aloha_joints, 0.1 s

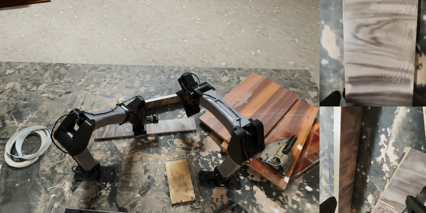R joints 30 96 83 -56 8 91, 345 -139 146, 36 6 -93, -82 -45 -34, 92. L joints -36 99 56 -30 14 44, 259 83 19, 8 -34 -94, -99 -15 -3, 88. Camera -116 -23 897, 51 2 -86, 4 -100 0
[-0.629, 1.724, 0.976, -0.532, 0.245, 0.764, 0.96, 0.519, 1.683, 1.453, -0.977, 0.136, 1.580, 1.00]

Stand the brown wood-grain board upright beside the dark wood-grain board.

[-0.614, 1.745, 0.997, -0.564, 0.285, 0.781, 0.96, 0.519, 1.683, 1.453, -0.977, 0.136, 1.580, 0.99]
